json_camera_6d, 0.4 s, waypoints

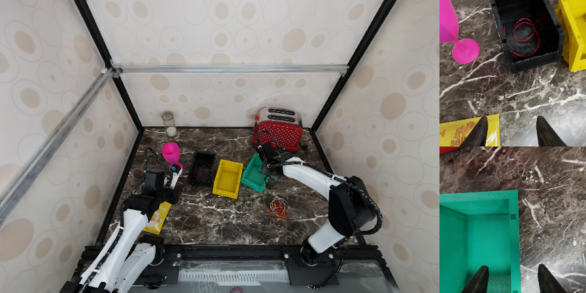R 248 121 889, 19 21 96, 84 47 -27, 50. L -188 180 794, 24 1 97, 91 34 -23, 51. Camera 866, 1 -64 -77
{"right": {"position": [0.248, 0.121, 0.889], "rotation": [0.504, -0.859, 0.085, 0.842, 0.468, -0.268], "gripper": 0.050}, "left": {"position": [-0.188, 0.180, 0.794], "rotation": [0.336, -0.939, -0.078, 0.910, 0.345, -0.232], "gripper": 0.051}}

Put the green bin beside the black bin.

{"right": {"position": [0.250, 0.144, 0.936], "rotation": [0.491, -0.866, 0.091, 0.852, 0.456, -0.255], "gripper": 0.008}, "left": {"position": [-0.071, 0.159, 0.813], "rotation": [0.258, -0.959, -0.115, 0.950, 0.273, -0.150], "gripper": 0.050}}
